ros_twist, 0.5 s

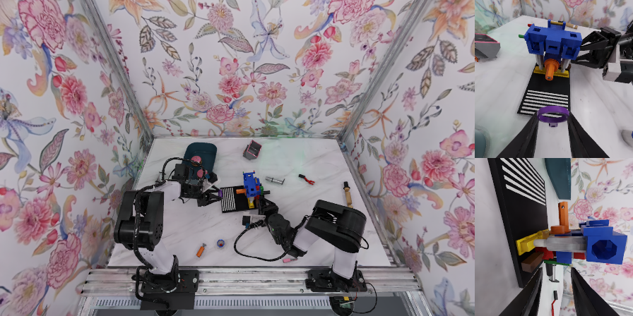R 289 -43 67, 91 32 -25, 28 -3 96, 40. L 314 147 92, 17 -84 -51, -97 -24 8, 42. Camera -124 71 882, 63 -1 -77, 0 -100 1

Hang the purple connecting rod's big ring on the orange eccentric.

right_twist: {linear: {x: -0.001, y: 0.005, z: -0.004}, angular: {x: -0.02, y: -0.02, z: 0.01}}
right_gripper: {position: 0.041}
left_twist: {linear: {x: 0.031, y: -0.088, z: -0.056}, angular: {x: -0.30, y: -0.11, z: -0.14}}
left_gripper: {position: 0.000}
